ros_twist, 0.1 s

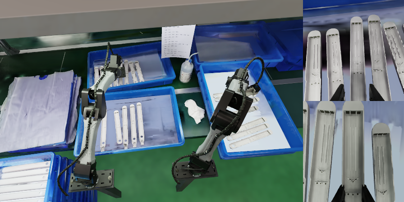R 304 -552 109, 4 -50 -86, -99 -12 3, 25. L 653 118 57, 68 0 -73, -1 -100 0, 36. Camera -170 -40 939, 54 -4 -84, -10 -100 -2

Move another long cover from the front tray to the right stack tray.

right_twist: {linear: {x: -0.004, y: 0.001, z: -0.003}, angular: {x: 0.00, y: 0.00, z: 0.00}}
right_gripper: {position: 0.014}
left_twist: {linear: {x: -0.008, y: -0.010, z: -0.023}, angular: {x: 0.03, y: 0.05, z: 0.00}}
left_gripper: {position: 0.035}
